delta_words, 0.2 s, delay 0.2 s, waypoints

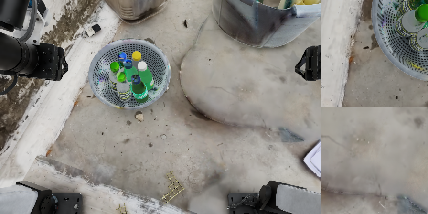R 347 438 295, -1 90 44, 100 1 0, 61. L -237 438 298, 6 90 44, 99 0 -12, 59. Camera 742, 1 91 41, 100 -1 0

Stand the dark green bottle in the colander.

R left 1 tipaway 0 close 1 L left 12 up 6 away 2 tipaway 2 ccw 4 tipleft 1 open 1
